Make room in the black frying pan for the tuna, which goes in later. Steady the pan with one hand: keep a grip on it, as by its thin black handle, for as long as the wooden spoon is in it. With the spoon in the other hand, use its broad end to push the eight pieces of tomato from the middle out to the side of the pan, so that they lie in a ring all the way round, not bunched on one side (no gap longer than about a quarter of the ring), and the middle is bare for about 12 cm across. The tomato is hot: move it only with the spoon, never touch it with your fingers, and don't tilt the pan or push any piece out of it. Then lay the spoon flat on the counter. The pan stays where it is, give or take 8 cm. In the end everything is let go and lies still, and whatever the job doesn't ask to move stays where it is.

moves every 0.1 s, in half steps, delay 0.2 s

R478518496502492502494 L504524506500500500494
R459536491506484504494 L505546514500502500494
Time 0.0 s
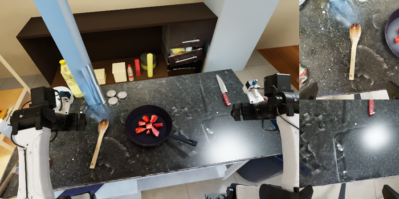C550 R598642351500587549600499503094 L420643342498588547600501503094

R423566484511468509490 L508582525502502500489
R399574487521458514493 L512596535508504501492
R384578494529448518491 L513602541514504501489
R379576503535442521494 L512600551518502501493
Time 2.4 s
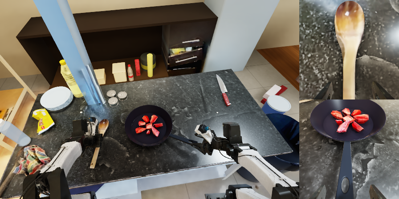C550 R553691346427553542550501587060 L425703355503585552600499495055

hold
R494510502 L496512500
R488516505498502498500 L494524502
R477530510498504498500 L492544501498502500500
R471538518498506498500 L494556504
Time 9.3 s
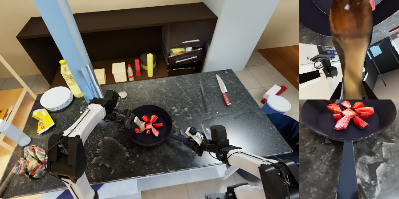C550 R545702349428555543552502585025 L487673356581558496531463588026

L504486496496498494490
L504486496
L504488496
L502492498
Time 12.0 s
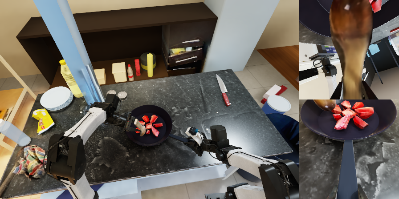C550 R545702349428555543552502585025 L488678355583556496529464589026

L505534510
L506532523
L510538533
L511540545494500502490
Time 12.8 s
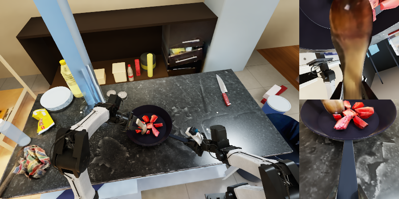C550 R545702349428555543552502585025 L490683364583555497529461588026

L519526549492500503490
L519528547490500503490
L519528543490500503490
L519528539490500503490
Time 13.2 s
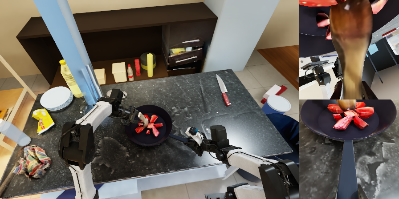C550 R545702349428555543552502585025 L492683373584555499528459587026

L522530534490500503490
L531524514488500503490
L538520499488500505490
L540514479490500505490
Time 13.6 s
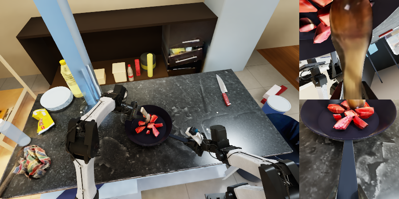C550 R545702349428555543552502585025 L495682378584555498528459587026

L536508471492500505490
L523504462494498504490
L509502453494496504490
L499502452496496504490
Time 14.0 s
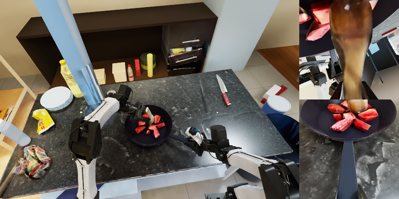C550 R545702349428555543552502585025 L501682374584555495530462587026

L493504455498496504490
L485508461
L477510464
L466510469
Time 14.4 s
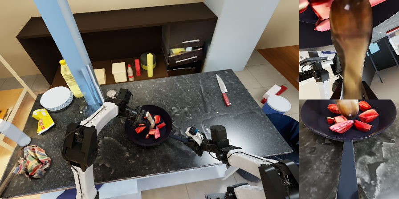C550 R545702349428555543552502585025 L500681365584554495529463588026

L460512475
L451516488
L446520496
L451526511
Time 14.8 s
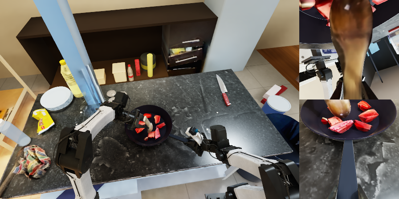C550 R545702349428555543552502585025 L496680361584555496528463588026

L459530517
L470532530496504502490
L477536542494504502490
L483536547494504502490
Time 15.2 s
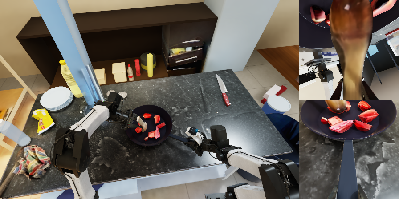C550 R545702349428555543552502585025 L488681364583556498528462588026

L485532545494504500490
L495528544494504500490
L501526544492502499490
L511524541492502499490
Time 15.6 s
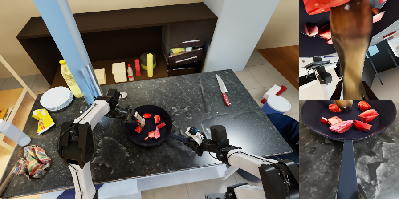C550 R545702349428555543552502585025 L487683372583556498529461587026

L517526539490502499490
L528524532490502499490
L536526529488500501490
L547518511488500501490
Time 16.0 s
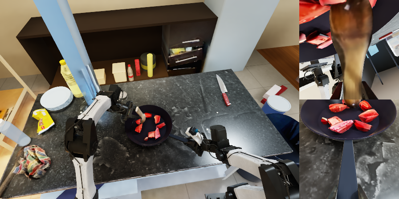C550 R545702349428555543552502585025 L488683380583556499529459587026

L554510502488500501490
L538514501488500501490
L520516507492498501490
L505522510494496502490
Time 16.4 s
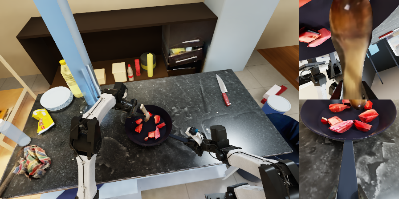C550 R545702349428555543552502585025 L495681379583556496530462587026

L501528508492498501490
L499528508494498504490
L500530506494498504490
L500526506494498502490
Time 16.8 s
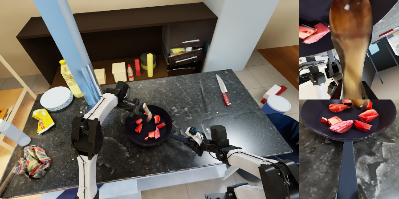C550 R545702349428555543552502585025 L496681380583555496530462588026

L500522506
L500514504
L500506502
L498504502
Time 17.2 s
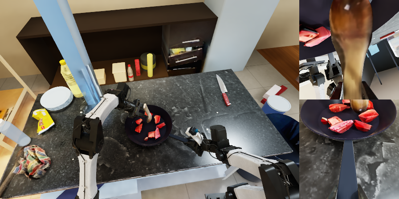C550 R545702349428555543552502585025 L497683380583555495529464589026

L498504502
L498504500
L498504500
hold
hold
L498504500
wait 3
L505492484
L512482469
L523482458
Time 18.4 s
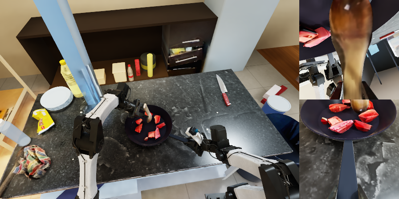C550 R545702349428555543552502585025 L497683380583555495529463588026

L528480450
L541480453
L551482460
L553480464
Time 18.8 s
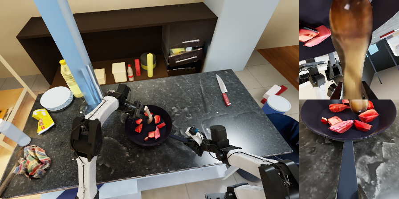C550 R545702349428555543552502585025 L499684376583555496529463588026

L551480464
L545478455
L540478449
L524478442
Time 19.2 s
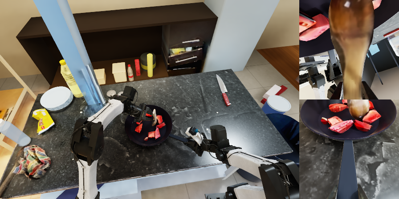C550 R545702349428555543553502585025 L508684372583556496530463588026

L512480439
L494480441
L482482443
L470482450
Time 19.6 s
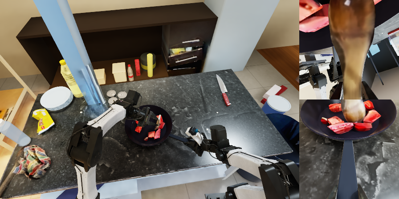C550 R545702349428555543553502585025 L509684365583556496529463588026

L461482455
L455482463
L446484470
L442486476
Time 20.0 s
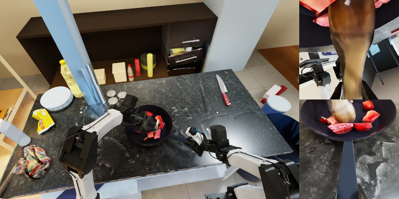C550 R545702349428555543553502585025 L506684360583556496529463588026

L441488478
L441490480
L443494482
L443498488
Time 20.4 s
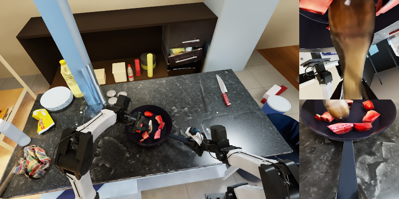C550 R545702349428555543553502585025 L497684360583555497528463589026

L446500494
L450502500494504504490
L457504507494504502490
L461506513494506502490
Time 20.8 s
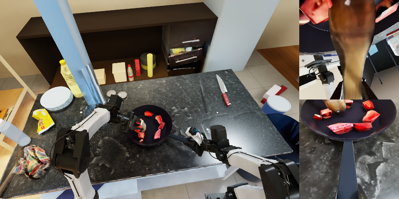C550 R545702349428555543553502585025 L488684362583555498527461588026

L459508517494504502490
L460510523496504504490
L462510523496502504490
L470510528496502506490
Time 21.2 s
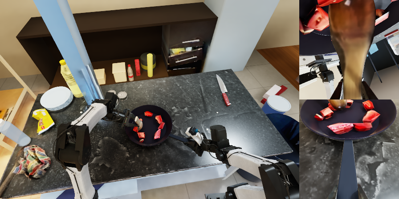C550 R545702349428555543553502585025 L483684367584554497528461588026

L474512530494502506490
L485512535494502506490
L495512536494502506490
L510512531494502506490
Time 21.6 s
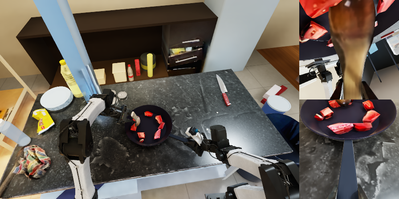C550 R545702349428555543553502585025 L480684376584554497528461588026

L520512528494502506490
L531510520494502506490
L541510517492502505490
L552506506492500505490
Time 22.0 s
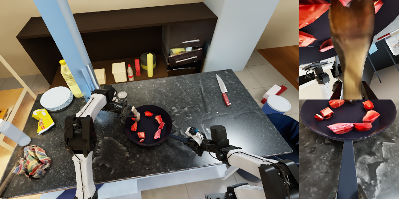C550 R545702349428555543553502585025 L481685382584554498528460587026

L556502502492500503490
L553490486492500503490
L550478474494498502490
L533454454494498502490
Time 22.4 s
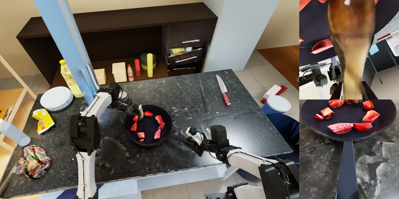C550 R545702349428555543553502585025 L489685383583556496530461587026

L519428435
L496406446
L476388468
L460390499
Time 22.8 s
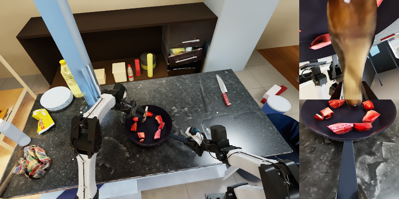C550 R545702349428555543553502585025 L492681377582557494530466589026

L447402518504500496490
L457436511
L477480490492504497490
L498502472486506497490
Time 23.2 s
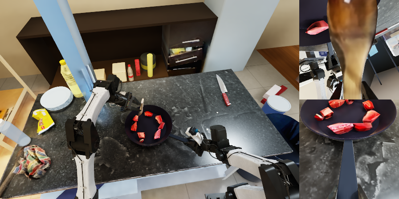C550 R545702349428555543553502585025 L485667383582557501527459587026

L508494474492506497490
L509486481498506496490
L511484485500506496490
L511484487500504496490
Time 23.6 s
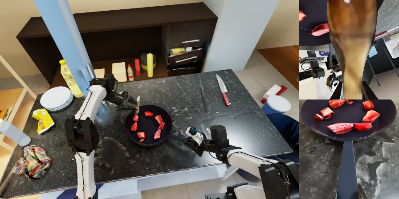C550 R545702349428555543553502585025 L483669382582558497528465589026

L509482491
L506484496
L502484498
L500486500
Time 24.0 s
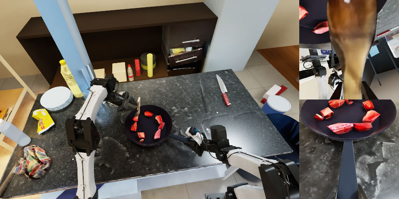C550 R545702349428555543553502585025 L484669380582557495529466589026

L500488500
L500488500
L500490500
L500490500
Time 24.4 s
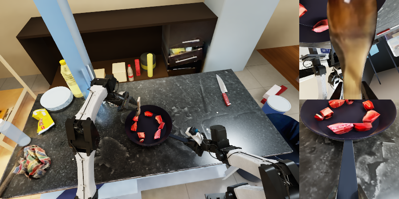C550 R545702349428555543553502585025 L484668380583556495529465589026

L500492500
L500492500
L500492500
L500494500
L500496502
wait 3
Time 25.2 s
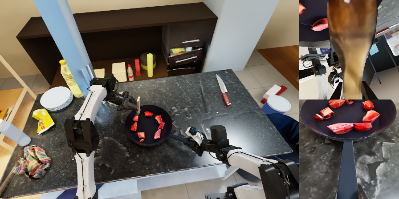C550 R545702349428555543553502585025 L484667380583556496529464589026

L500504502
L500504502
L500504502
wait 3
L524508478
L547512453
L565520430
L573518429
L564528440508498501490
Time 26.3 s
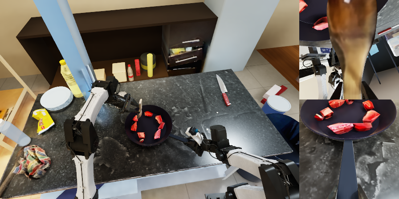C550 R545702349428555543553502585025 L490670373583556493530467590026

L554544448508494501490
L535568458506494502490
L523582466508492503490
L503564488510492503490
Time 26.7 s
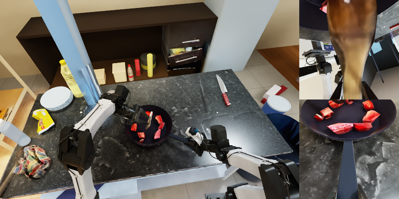C550 R545702349428555543553502585025 L500675359583555491532468589026

L490542501510494501490
L475516510512496501490
L464508503510498501490
L452508495506498502490
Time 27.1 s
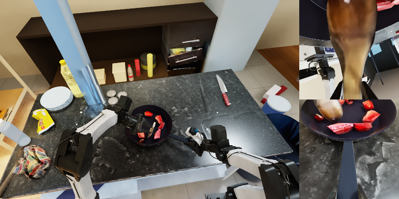C550 R545702349428555543553502585025 L501683356583555492530467589026

L447510488
L447512480
L450512474
L464510475
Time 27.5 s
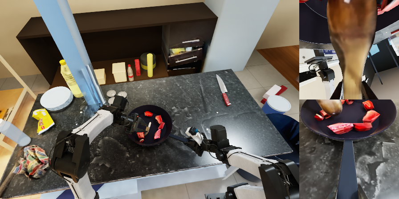C550 R545702349428555543553502585025 L494682356583556496528464589026

L477510478
L497502486
L509496493
L510476505
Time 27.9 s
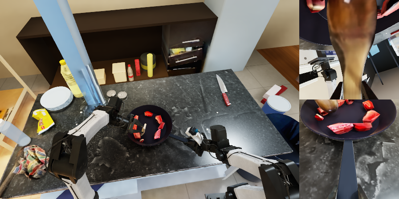C550 R545702349428555543553502585025 L490682355583556496529463588026

L509454517
L496442534
L483452543494500502490
L468466550488500503490
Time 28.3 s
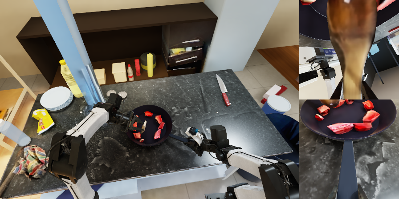C550 R545702349428555543553502585025 L492673359583555499529459587026

L456480553484500503490
L464498531484502503490
L478514504484504503490
L491526483484504503490
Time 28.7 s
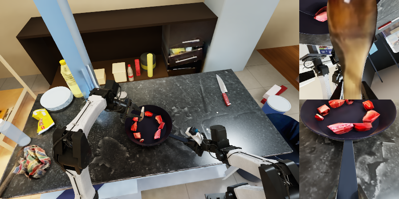C550 R545702349428555543553502585025 L487664370583555501527457586026

L495528486486504501490
L498526494490502501490
L498526496492502499490
L500524498492502499490
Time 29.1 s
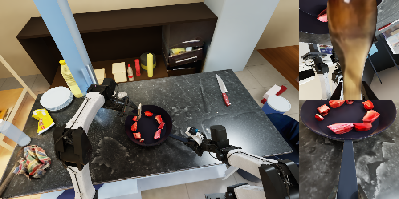C550 R545702349428555543553502585025 L486664369583556498528461588026

L498520498494502500490
L500514496
L500506496
hold
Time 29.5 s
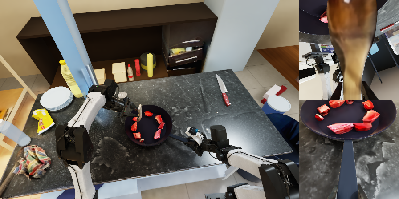C550 R545702349428555543553502585025 L486667369583556496529463588026

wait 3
L499486492510502505490
L499472484519504509490
L484476469545510521490
L471476456570516533490
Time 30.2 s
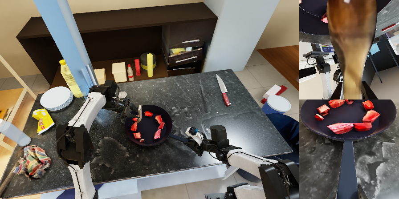C550 R545702349428555543553502585025 L486668367582557495531464588026

L449488456587524544490
L434502473595528551490
L410530494594532557490
L393554504590532563490
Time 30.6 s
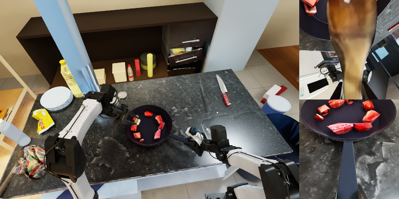C550 R545702349428555543553502585025 L481667357573568504545447572026

L377564515585534568490
L364564524585536572490
L359558534581538574490
L357556540575538574490
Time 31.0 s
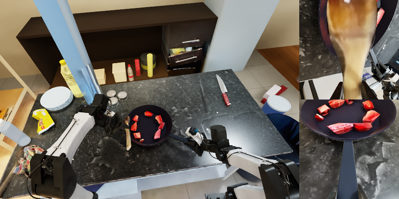C550 R545702349428555543553502585025 L466680352555582517570444544026

L358556546567538575490
L358556548563538577490
L362558550557538578490
L362558552552538580490
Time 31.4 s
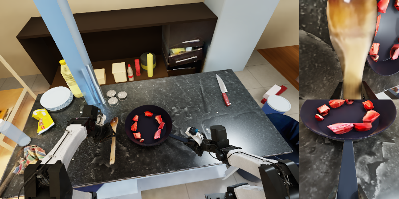C550 R545702349428555543553502585025 L444696351531590530592464515026

L380554556545532573490
L396554559539528565490
L424552557533518548490
L440550552526510534490
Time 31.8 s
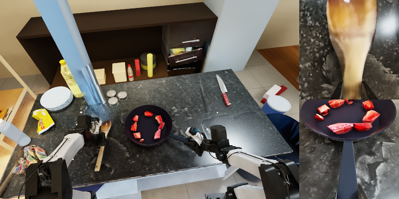C550 R545702349428555543553502585025 L430710352512592538599489495026

L456532549524502524490
L464518548523498518490
L470508532515496513490
L474502520509496513490
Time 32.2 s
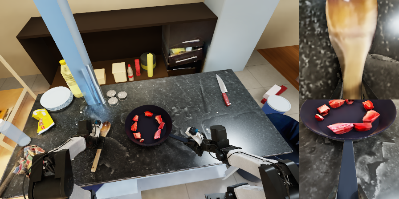C550 R545702349428555543553502585025 L427715356508590544599496490026

L500500500500500500490
L500500500
hold
hold
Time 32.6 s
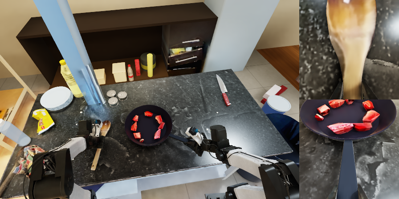C550 R545702349428555543553502585025 L427715357508589544599496490026

L496500500
L494500500
L494500500
L494500500
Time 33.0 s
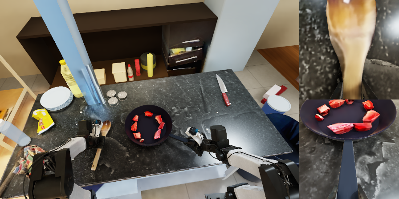C550 R545702349428555543553502585025 L427715357509589544599495489026

L494500502
L494500502
R500498500500500500531 L496500502502498502531
R500500500500500500531 L496500502502498502531
R500500498500500500527 L496500502502498502526
R499512488492498499500 L494500504
R499518484488496499500 L494500504
